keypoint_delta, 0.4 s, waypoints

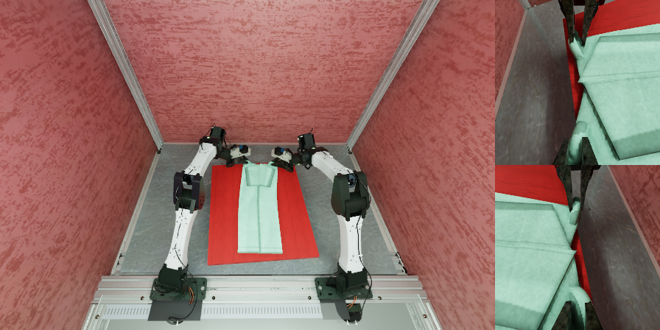R 139 768 631, -81 54 21, 10 -24 97, 11. L -1 768 643, 83 56 8, -7 24 -97, 14. Camera 887, 1 78 63, 100 -1 0

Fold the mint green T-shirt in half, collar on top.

R496460509503496533501486520 L499465506505491538504480524
